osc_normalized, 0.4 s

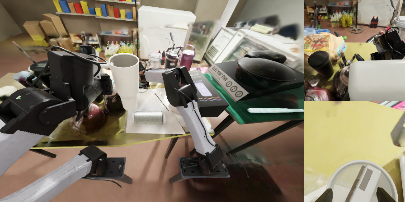R 528 88 39, 57 21 -79, 34 -94 0, 62. L 253 193 313, 92 7 -38, 7 -100 -2, 15. Camera -80 9 567, 65 -1 -76, -1 -100 1

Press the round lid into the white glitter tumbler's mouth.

[0.002, 0.000, -0.003, -0.004, 0.000, 0.000, -0.34, 0.001, -0.002, -0.002, 0.000, 0.000, 0.000, 1.00]
